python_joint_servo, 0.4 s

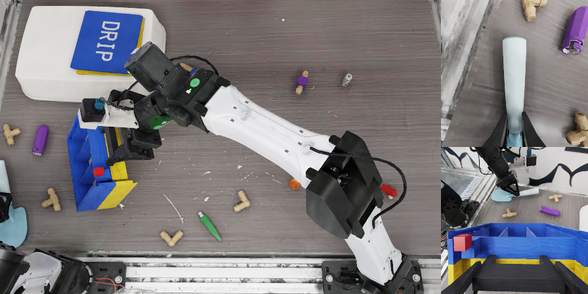R joints 53 126 112 -36 -41 -36, 244 205 185, -22 79 -57, 96 26 -1, 80. L joints 68 81 33 -31 30 45, 164 484 22, 52 -3 -85, 29 -93 21, 17. Camera -8 -7 851, 33 1 -94, 0 -100 -2
right.servo_j([0.929, 2.194, 1.962, -0.630, -0.717, -0.637])
right.gripper.move(0.080)
left.servo_j([1.184, 1.410, 0.579, -0.538, 0.521, 0.781])
left.gripper.move(0.017)

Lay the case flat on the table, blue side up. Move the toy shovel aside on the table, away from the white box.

right.servo_j([0.929, 2.184, 1.956, -0.624, -0.710, -0.629])
right.gripper.move(0.039)
left.servo_j([1.185, 1.409, 0.585, -0.547, 0.523, 0.783])
left.gripper.move(0.000)
